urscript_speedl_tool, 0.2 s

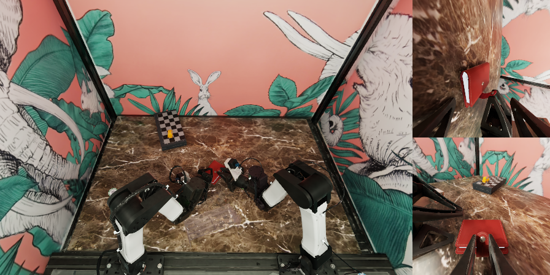R 79 824 481, -78 24 57, 59 1 81, 21. L 20 829 450, 41 42 81, 20 -91 37, 89. Camera 878, 1 77 64, 100 -2 0

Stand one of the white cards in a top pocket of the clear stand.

speedl(in_tool([0.000, -0.002, 0.001, 0.03, 0.00, -0.01]), a=5) # right
rq_move(214) # right
speedl(in_tool([-0.001, -0.001, -0.001, 0.00, 0.00, 0.00]), a=5) # left
rq_move(9) # left
